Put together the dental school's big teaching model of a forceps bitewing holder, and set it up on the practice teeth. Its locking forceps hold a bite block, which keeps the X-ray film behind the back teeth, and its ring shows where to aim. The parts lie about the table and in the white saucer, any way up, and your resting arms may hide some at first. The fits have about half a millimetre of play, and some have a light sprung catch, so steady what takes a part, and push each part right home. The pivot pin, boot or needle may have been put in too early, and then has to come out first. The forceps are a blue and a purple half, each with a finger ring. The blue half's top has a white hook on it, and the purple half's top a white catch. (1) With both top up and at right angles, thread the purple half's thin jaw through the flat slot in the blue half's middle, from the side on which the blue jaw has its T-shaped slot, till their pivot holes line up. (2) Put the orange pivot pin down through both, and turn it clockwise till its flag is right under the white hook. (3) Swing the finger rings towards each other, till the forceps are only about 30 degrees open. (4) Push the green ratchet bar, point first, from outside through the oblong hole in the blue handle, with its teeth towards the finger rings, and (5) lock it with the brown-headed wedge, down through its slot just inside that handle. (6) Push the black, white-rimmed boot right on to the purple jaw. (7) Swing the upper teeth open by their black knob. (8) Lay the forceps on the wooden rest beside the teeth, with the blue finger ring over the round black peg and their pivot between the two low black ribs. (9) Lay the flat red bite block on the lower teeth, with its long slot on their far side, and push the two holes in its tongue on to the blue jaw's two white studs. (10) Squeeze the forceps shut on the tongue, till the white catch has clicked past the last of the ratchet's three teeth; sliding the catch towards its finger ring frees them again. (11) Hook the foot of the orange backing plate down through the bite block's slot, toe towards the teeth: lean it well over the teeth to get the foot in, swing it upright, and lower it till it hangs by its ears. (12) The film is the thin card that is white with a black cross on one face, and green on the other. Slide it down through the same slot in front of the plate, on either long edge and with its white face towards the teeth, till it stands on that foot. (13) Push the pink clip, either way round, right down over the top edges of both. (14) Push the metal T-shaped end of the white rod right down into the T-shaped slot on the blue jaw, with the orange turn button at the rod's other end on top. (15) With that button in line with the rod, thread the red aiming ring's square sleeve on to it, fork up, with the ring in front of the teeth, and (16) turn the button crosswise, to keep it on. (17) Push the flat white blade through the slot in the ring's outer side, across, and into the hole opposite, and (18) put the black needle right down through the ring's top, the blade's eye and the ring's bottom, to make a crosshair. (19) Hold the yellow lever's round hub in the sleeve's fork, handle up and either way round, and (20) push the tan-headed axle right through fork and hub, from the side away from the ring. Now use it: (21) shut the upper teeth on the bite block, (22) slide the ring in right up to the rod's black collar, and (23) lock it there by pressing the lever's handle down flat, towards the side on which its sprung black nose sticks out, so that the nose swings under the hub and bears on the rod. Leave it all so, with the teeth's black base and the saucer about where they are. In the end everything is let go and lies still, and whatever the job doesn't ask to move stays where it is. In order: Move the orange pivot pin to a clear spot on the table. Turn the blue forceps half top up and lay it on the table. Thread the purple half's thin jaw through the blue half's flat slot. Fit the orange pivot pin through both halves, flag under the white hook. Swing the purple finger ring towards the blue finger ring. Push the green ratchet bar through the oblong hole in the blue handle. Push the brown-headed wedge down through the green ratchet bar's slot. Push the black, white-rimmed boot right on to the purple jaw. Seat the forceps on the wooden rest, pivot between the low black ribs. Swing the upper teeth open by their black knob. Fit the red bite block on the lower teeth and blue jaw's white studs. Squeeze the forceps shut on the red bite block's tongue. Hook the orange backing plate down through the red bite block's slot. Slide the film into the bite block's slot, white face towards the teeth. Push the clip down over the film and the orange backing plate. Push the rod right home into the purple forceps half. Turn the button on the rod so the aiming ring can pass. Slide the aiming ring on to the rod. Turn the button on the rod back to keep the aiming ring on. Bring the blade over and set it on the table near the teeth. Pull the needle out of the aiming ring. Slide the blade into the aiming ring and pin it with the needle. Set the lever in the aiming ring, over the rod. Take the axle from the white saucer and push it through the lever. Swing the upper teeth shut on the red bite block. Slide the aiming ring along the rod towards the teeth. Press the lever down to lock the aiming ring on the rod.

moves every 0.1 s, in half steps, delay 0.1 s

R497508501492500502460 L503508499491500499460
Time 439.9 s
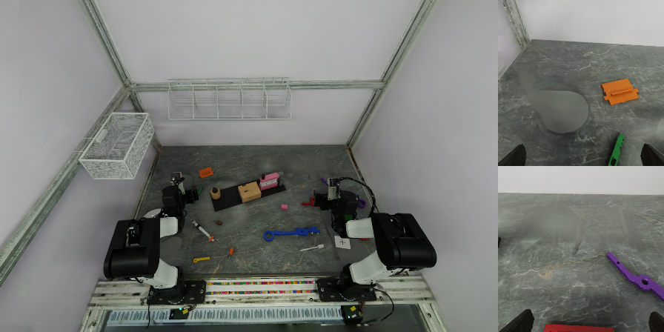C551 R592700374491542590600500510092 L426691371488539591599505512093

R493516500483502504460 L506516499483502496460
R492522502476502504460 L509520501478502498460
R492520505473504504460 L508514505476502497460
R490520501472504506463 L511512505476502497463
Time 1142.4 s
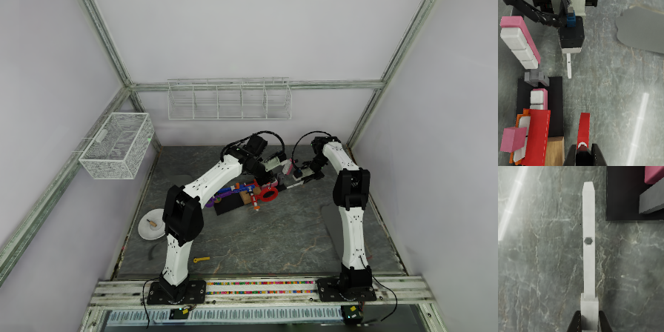C551 R570706397472595485459503591013 L519666372559578519532499405012

L484482506513504494490
L481492504512504496490
L478488508512502496490
L483484508513502494490
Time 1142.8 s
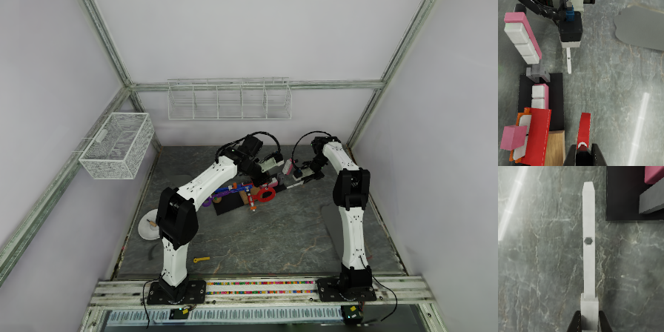C551 R570706397472595485459503591013 L516666371559578519531499405012

L486480510513502494490
L487480509515504495490
L485482509513502494490
L487484509512502496490
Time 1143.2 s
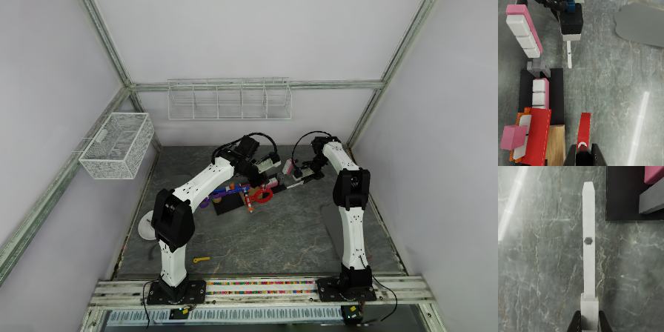C551 R570706397472595485459502591013 L513666370560578519531499405012

L492484512512502496490
L500484514512504496490
L500484514512504496490
L500484514512502496490
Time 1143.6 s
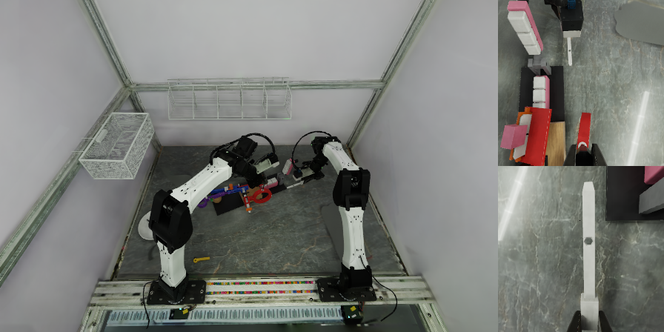C551 R570706397472595485459502591013 L512666369560578519531499405012

L500484514512502496490
L500484514512502496490
L501488510509502497490
L501494506506500499490
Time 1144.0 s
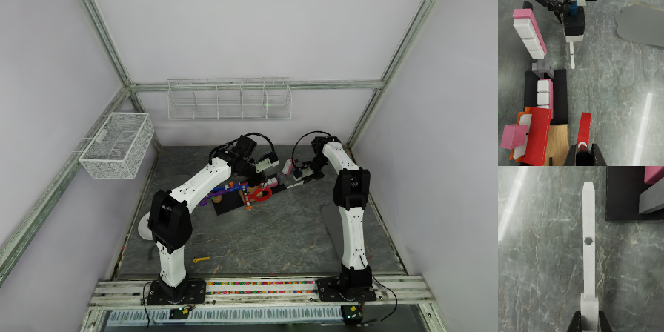C551 R570706397472595485459502591013 L512664371561576522530503405012

hold
hold
hold
hold
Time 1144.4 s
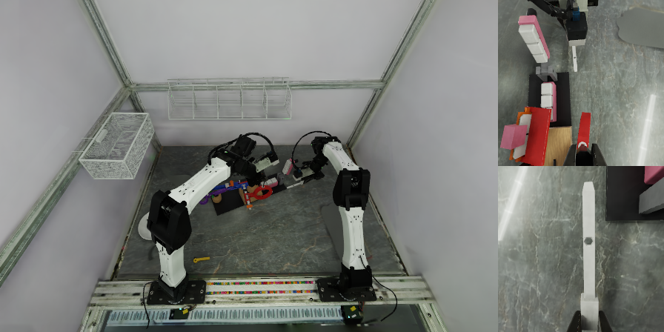C551 R570706397472595485459502591013 L512664371562575523530504405012

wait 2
L506504509501494503490
L514508516504490505490
L523510520504488505490
L533512519504488505490
L538516519504488505490
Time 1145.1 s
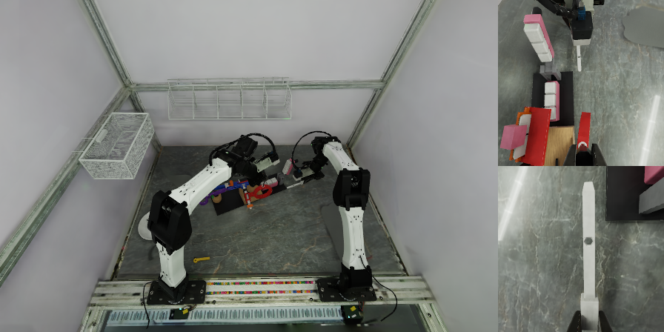C551 R570706397472595485459502591013 L514664371559576526533507406012

L538520527504488505490
L537524531503488507490
L537526531503486507490
L538524529503486507490
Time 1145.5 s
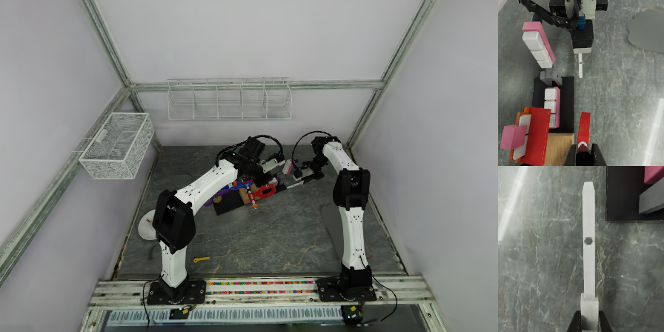C551 R570706397472595485459502591013 L519665373557577530537509407012

L538524527503486507490
L537524528503488507490
L537524528505488508490
L534526529503488507490
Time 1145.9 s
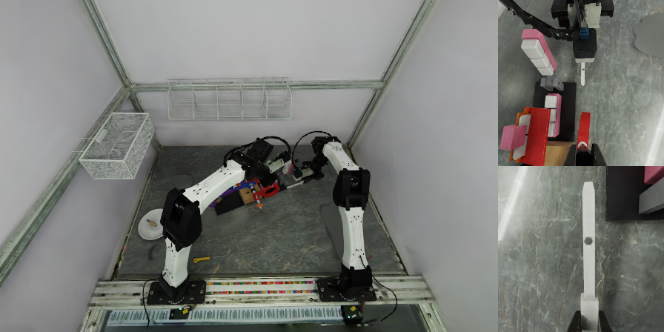C551 R570706397472595485459502591013 L524666374554577533540511409012

L532526525503488507490
L525524523503490507490
L523522520503490507490
L523522520501492506490
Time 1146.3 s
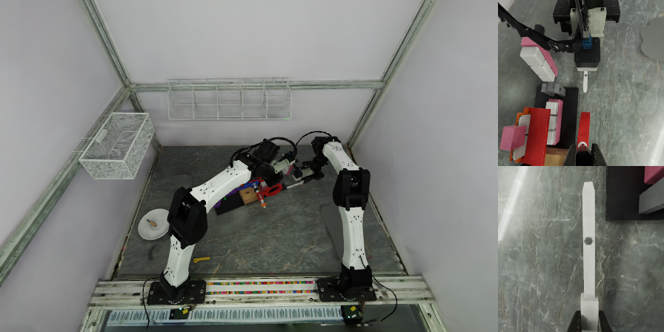C551 R570706397472595485459502591013 L528667375552578536542514410012

L523522520501492506490
L524524518501494506490
L517526514500494507490
L511524512498494506490
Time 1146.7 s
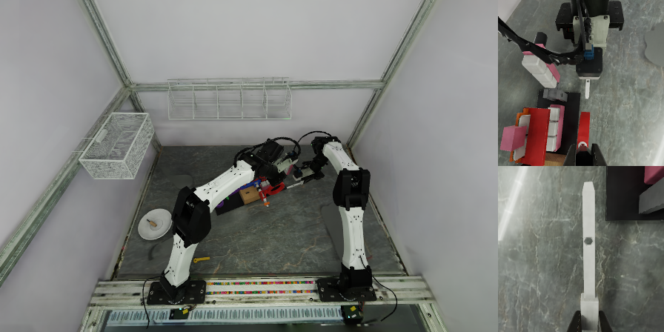C551 R570706397472595485459502591013 L530667376551577538544515411012

L507522512498496506490
L505522510498496506490
L503524509498496506490
L503526509498496506490
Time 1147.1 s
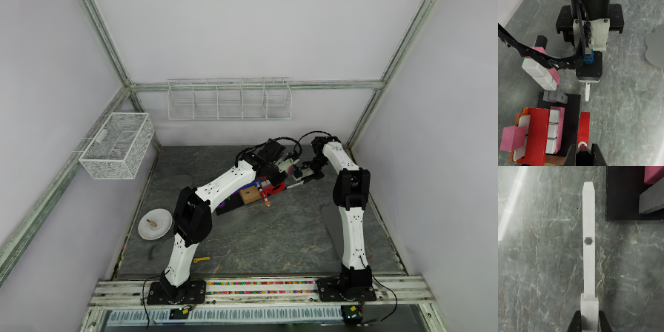C551 R570706397472595485459502591013 L531667376551577539544515412012

L503524507497498505490
L502516504
L502504501
hold
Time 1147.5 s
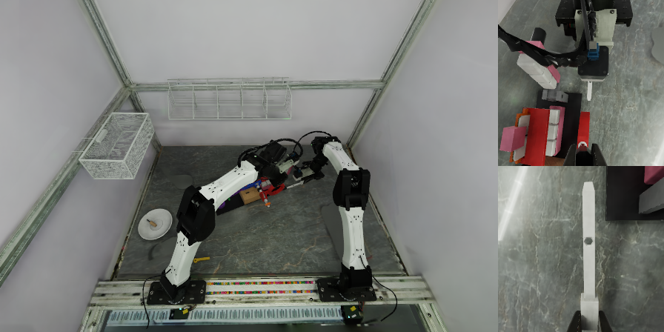C551 R570706397472595485459502591013 L531670377548579538545515412012

L499496497
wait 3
L499504497
L501510498
L501516498
L502520497499502502490
L502526497
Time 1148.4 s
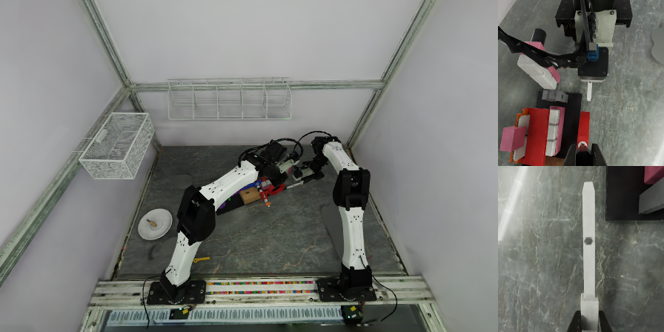C551 R570706397472595485459502591013 L531671377548579538545515412012

L504526498
L503530499497502501490
L503530499
L502526501
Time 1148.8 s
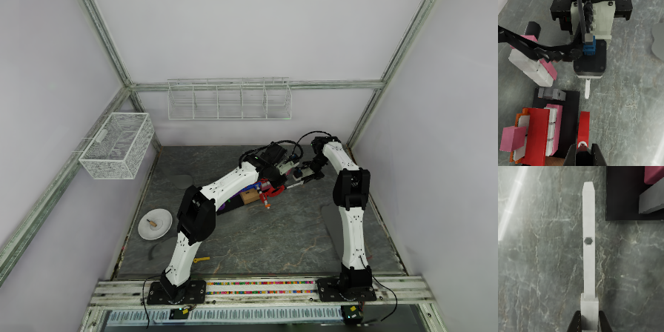C551 R570706397472595485459502591013 L532672377548579537544515412012

L502524501
L502520501
L503514502
L503514502
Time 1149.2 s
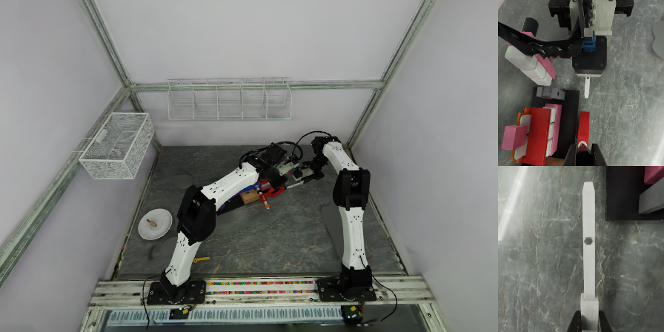C551 R570706397472595485459502591013 L531674377548580537544515412012

L503514502
L502514501
L502510501
L502506501
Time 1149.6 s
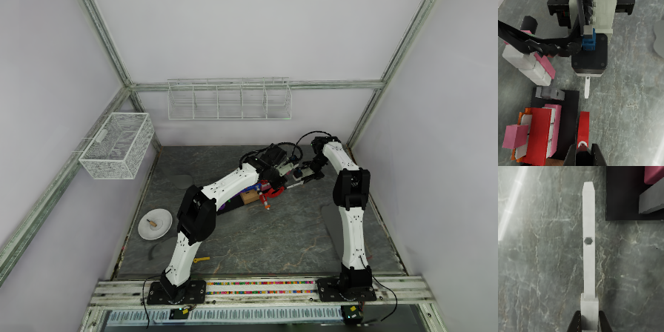C551 R570706397472595485459502591013 L532675377548580537544515412012

hold
hold
hold
hold
hold
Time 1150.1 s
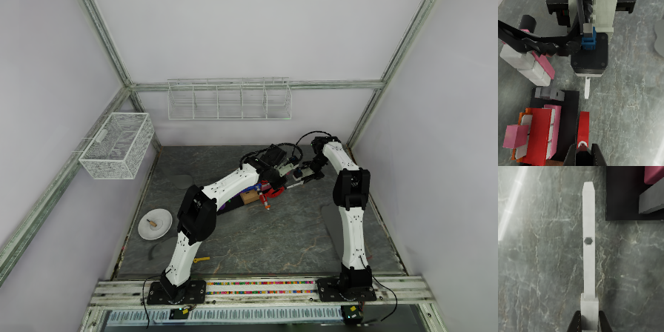C551 R570706397472595485459502591013 L532675377548580537544515412012

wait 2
L499496494496504502490
L495492492495506504490
L499480497496504502490
L502468501498504499490
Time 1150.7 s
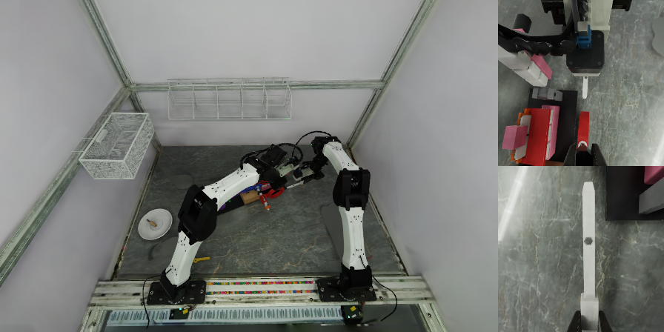C551 R570706397472595485459502591013 L532676377548580535542514410012

L501470503
L497476501
L493486500
L493490500
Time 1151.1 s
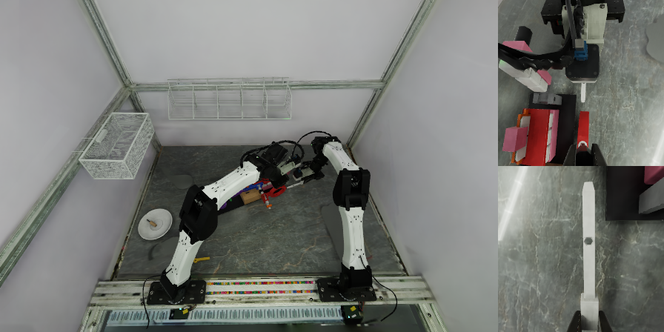C551 R570706397472595485459502591013 L533673377550580534541514410012

L492488502
L492488502
L492490502
L494494501
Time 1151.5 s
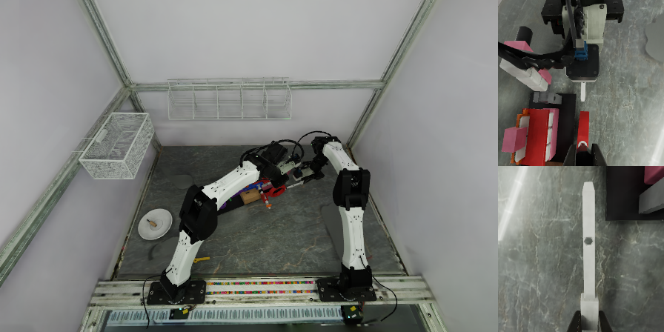C551 R570706397472595485459502591013 L533672377550580534541513410012

L496498500
L498496499
L500496500
L502494501
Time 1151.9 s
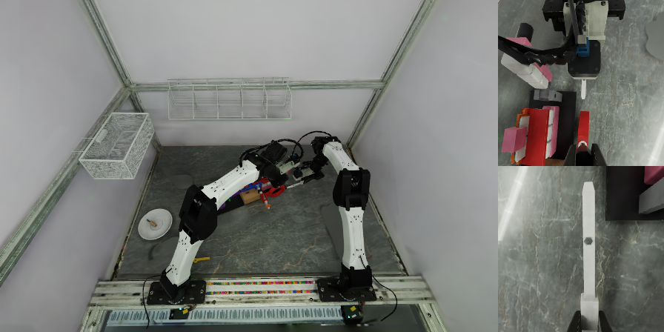C551 R570706397472595485459502591013 L532672377549580534541513410012

L502494501
L502494501
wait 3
L502498501
L501500503
L500502504
L497506505
L497506505
L497506505
L497506505
L497506505
L497506505
L498506503
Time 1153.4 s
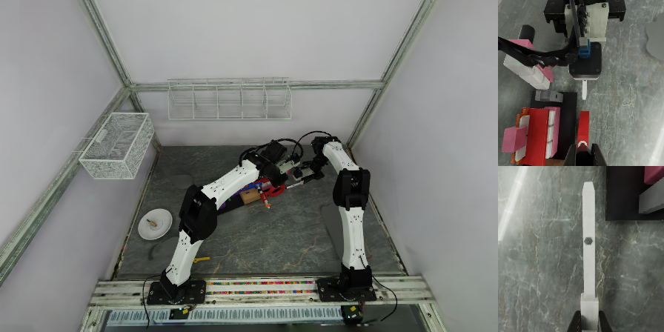C551 R570706397472595485459502591013 L532672377549580534541513410012

L499506502
L500506500
L499508497
L499506497
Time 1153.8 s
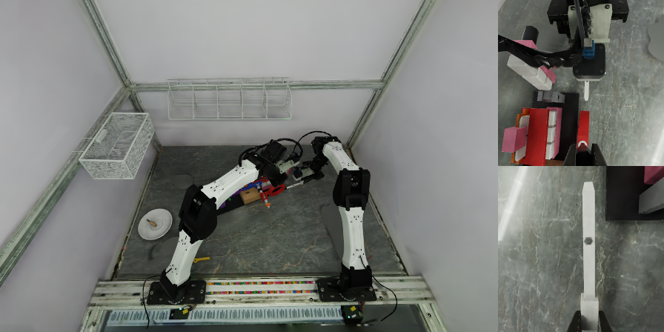C551 R570706397472595485459502591013 L532672378549580535541514410012

L499504497
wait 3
L502500501503500499490
L502504501
L502506501
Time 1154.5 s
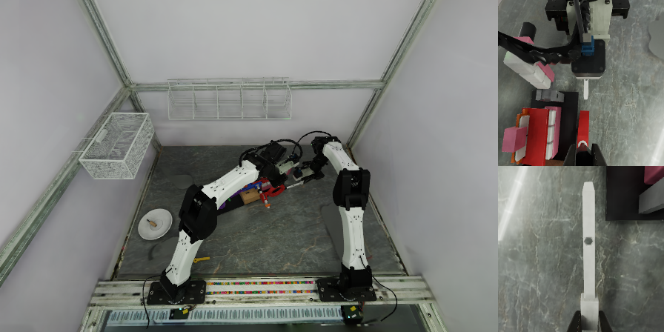C551 R570706397472595485459502591013 L532674378549580534541513410012

L502504501
L503502499
L499504497501500498490
L499496497
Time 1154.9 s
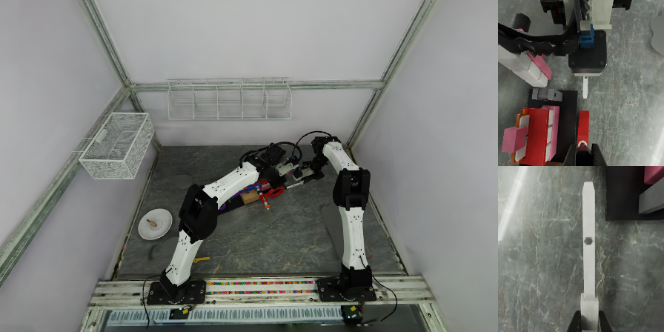C551 R570706397472595485459502591013 L532677377549581534541513410012

L501490498
L499488497
L499486497
L499488497
L499488497
L499488497
L499488497
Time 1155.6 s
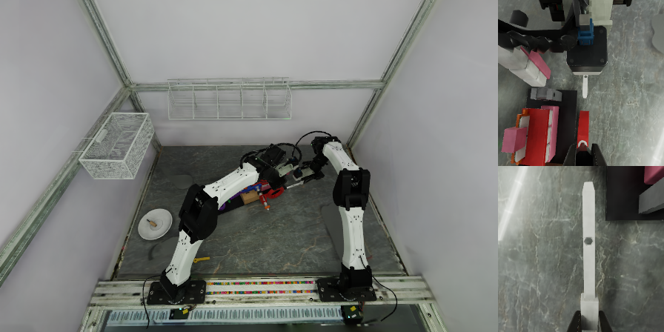C551 R570706397472595485459502591013 L532677378549580534541513410012

L498488499
L500488500
L500490500
L500490500
L500490500
L500492500
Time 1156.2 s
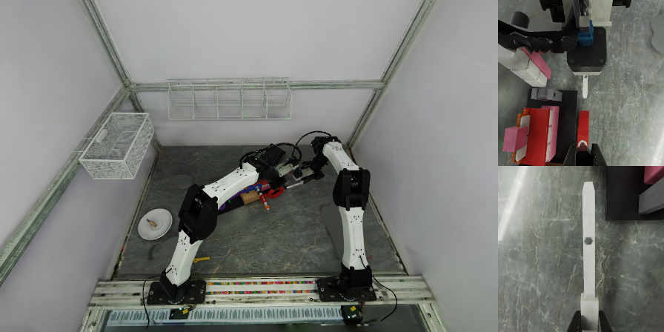C551 R570706397472595485459502591013 L532676377549580534541514410012

L500494500
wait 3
L500500500
hold
L503502499
L504502500501500498490
L503500502499500494490
L501500503499500490490
L499500502499500487490
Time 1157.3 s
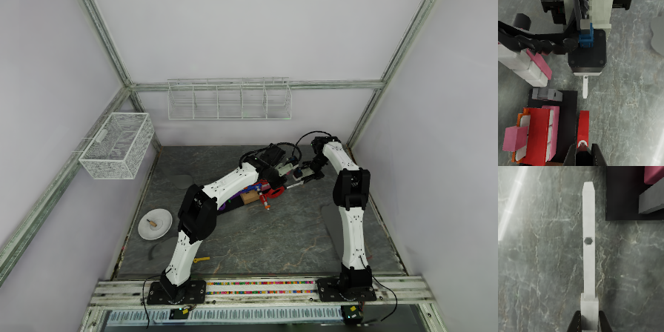C551 R570706397472595485459502591013 L531676377549580535541513410012

L499502502499502487490
L501500506498502485490
L503504507498502485490
L500508504497502486490
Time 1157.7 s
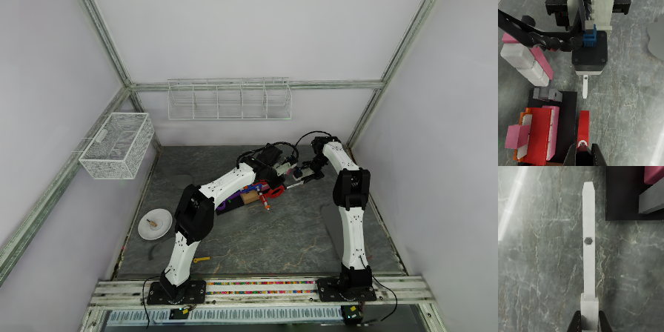C551 R570706397472595485459502591013 L530675377553577534542511410012

L496510502496500488490
L497512501495500492490
L500514500496500495490
L502516501
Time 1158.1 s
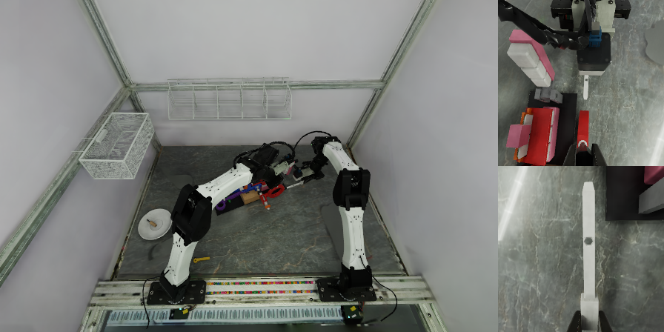C551 R570706397472595485459502591013 L529675378556576534543509410012

L502516501
L502516501
L502516501
L503516499
L503514499
L501512498
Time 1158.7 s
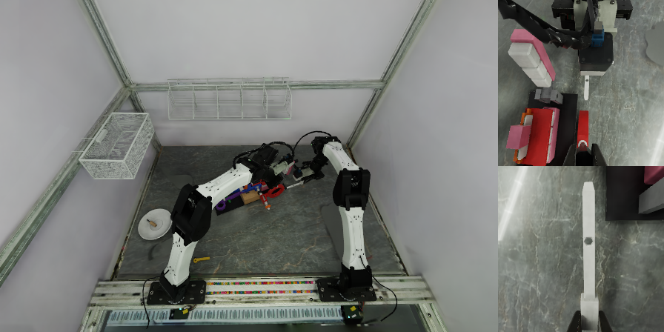C551 R570706397472595485459502591013 L529676378556575534543509410012

L502512497
L502512497
L498514496
L498514496
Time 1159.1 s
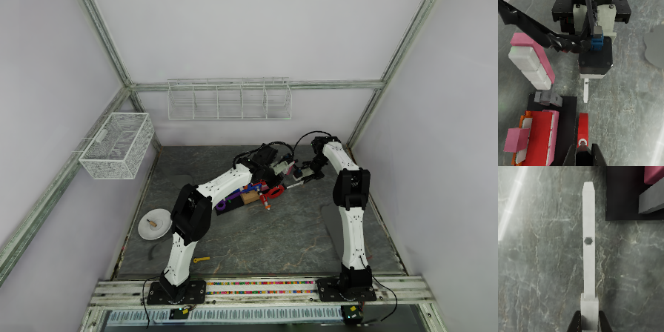C551 R570706397472595485459502591013 L530675378558574534543508410012

L498514496
L498512496
L498512496
L498512496
L498512496
L497510498
L498508499
L498508499
L498508499
L498508499
L498508499
L498508499
L498508499
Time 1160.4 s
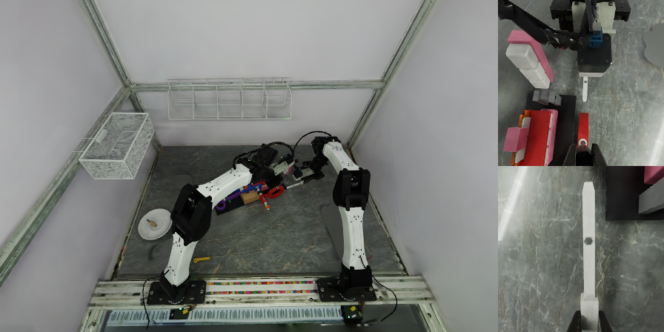C551 R570706397472595485459502591013 L529676378557575533543507410012

L498506499
L498506499
L498506499
L500506500
L500504500
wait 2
L499496502
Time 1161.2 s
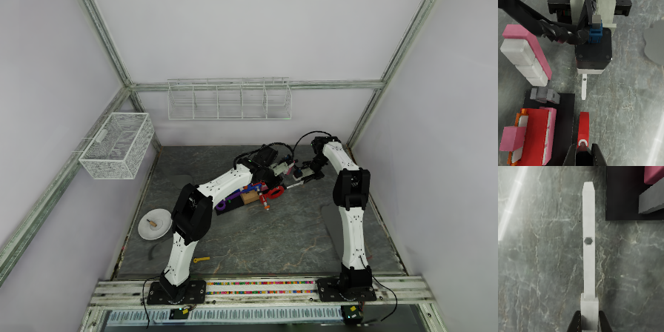C551 R570706397472595485459502591013 L529677378557575533543507410012

L499496502
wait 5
R510504492504512498490
R517508485506522494490 L500496500
R522508481510530492490 L500496500
R528504497518536490490 L500494500
R534508484515536488490 L500494500
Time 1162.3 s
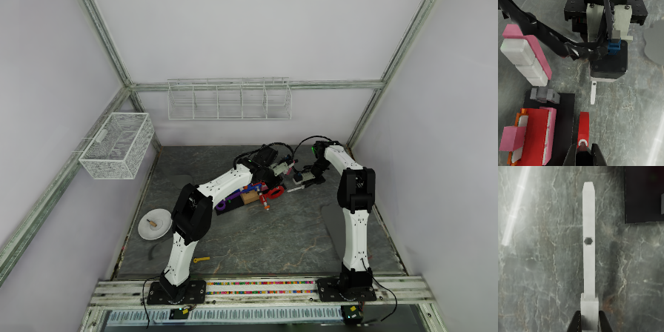C551 R572707390473595487468504595013 L529677378557575533543507410012

R537512464509536489490 L500492500
R539516451502534489490 L500492500
R530512467503526492490 L502492501
R528514475505526492490 L502490501
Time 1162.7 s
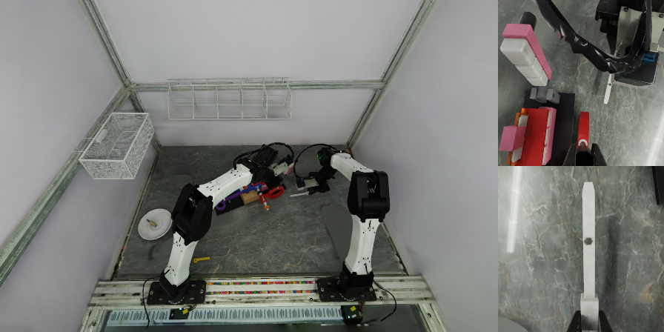C551 R577708380476597491483505598013 L529677378557576533543507410012

R527516477505524492490 L502490501
R526518471504524491490 L502492501
R525514480505522492490 L501492503
R522512488507520493490 L501494503
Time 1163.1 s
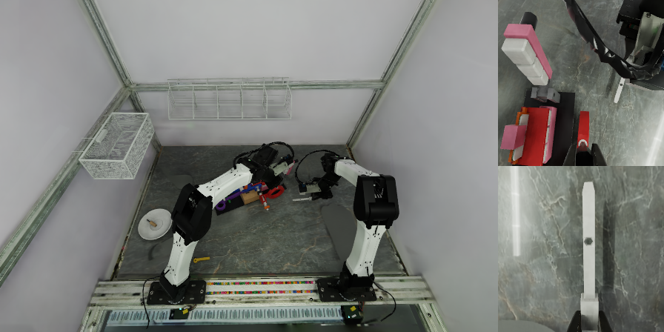C551 R580709374478597493493505600013 L529677378556576533543507410012

R518510497506514494490 L502494501
R515514503505510496490 L502494501
R511520505504506498490 L502494501
R510524499 L501492503
